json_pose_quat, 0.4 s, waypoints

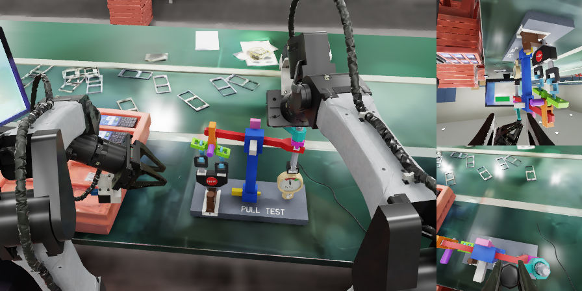R 370 -109 291, 74 17 -65, 19 -98 -4, 18. L 274 128 190, 22 -79 -57, 97 26 2, 36. Camera -262 -45 730, 76 8 -64, 10 -99 0
{"right": {"position": [0.370, -0.109, 0.291], "rotation": [0.059, -0.905, -0.077, -0.413], "gripper": 0.018}, "left": {"position": [0.274, 0.128, 0.190], "rotation": [0.372, 0.543, 0.700, -0.276], "gripper": 0.036}}

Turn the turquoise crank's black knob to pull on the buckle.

{"right": {"position": [0.342, -0.143, 0.282], "rotation": [0.026, -0.916, -0.075, -0.394], "gripper": 0.000}, "left": {"position": [0.273, 0.128, 0.190], "rotation": [0.372, 0.543, 0.700, -0.278]}}
